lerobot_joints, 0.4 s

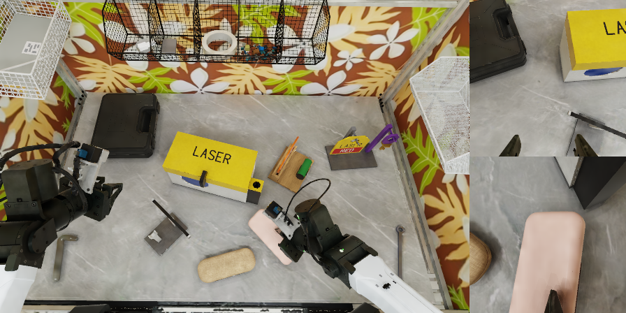R joints 30 69 33 -23 -11 -17, 228 -131 73, 34 43 -84, 78 -63 -1, 0. L joints 4 61 60 -48 16 17, 295 277 239, 65 -24 -72, -34 -94 1, 44. Camera 66 -2 834, 46 -1 -89, 1 -100 1
{"right_j1.pos": 30.1, "right_j2.pos": 69.2, "right_j3.pos": 33.2, "right_j4.pos": -22.7, "right_j5.pos": -11.3, "right_j6.pos": -17.0, "right_grip.pos": 0, "left_j1.pos": 3.8, "left_j2.pos": 61.0, "left_j3.pos": 60.4, "left_j4.pos": -48.0, "left_j5.pos": 16.3, "left_j6.pos": 17.2, "left_grip.pos": 48}

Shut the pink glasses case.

{"right_j1.pos": 27.1, "right_j2.pos": 73.4, "right_j3.pos": 30.5, "right_j4.pos": -16.3, "right_j5.pos": -13.2, "right_j6.pos": -20.2, "right_grip.pos": 0, "left_j1.pos": 3.8, "left_j2.pos": 61.0, "left_j3.pos": 60.4, "left_j4.pos": -48.0, "left_j5.pos": 16.3, "left_j6.pos": 17.2, "left_grip.pos": 47}
